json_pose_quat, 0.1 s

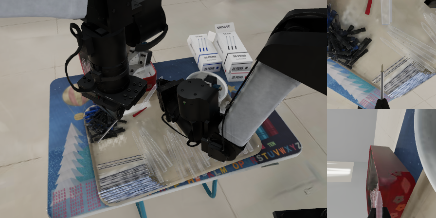R 354 4 68, 91 36 -19, -12 -19 -97, 9. L 211 100 127, -1 1 -100, -52 -85 -1, 2. Camera -72 42 491, 63 -7 -78, -7 -100 4
{"right": {"position": [0.354, 0.004, 0.068], "rotation": [0.502, -0.664, 0.390, -0.393], "gripper": 0.009}, "left": {"position": [0.211, 0.100, 0.127], "rotation": [0.005, -0.963, 0.270, 0.006], "gripper": 0.002}}

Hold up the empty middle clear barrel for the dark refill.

{"right": {"position": [0.360, 0.015, 0.108], "rotation": [0.559, -0.610, 0.396, -0.398], "gripper": 0.000}, "left": {"position": [0.223, 0.094, 0.127], "rotation": [0.005, -0.965, 0.263, 0.004], "gripper": 0.000}}
